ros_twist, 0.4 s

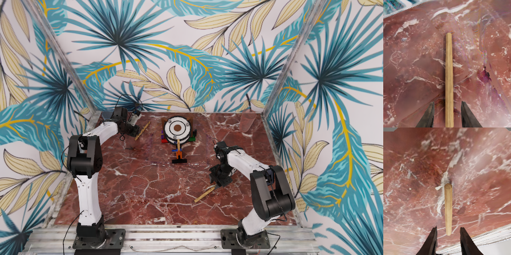R 221 -191 54, -17 24 -96, -82 -58 0, 31. L 553 248 53, 51 -24 -83, -43 -90 -1, 33. Camera -110 -60 911, 63 -2 -78, 0 -100 2

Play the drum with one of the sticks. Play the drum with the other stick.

right_twist: {linear: {x: -0.044, y: 0.068, z: -0.021}, angular: {x: -0.49, y: -0.36, z: -0.01}}
right_gripper: {position: 0.032}
left_twist: {linear: {x: 0.006, y: -0.012, z: -0.051}, angular: {x: -0.17, y: -0.31, z: 0.00}}
left_gripper: {position: 0.029}
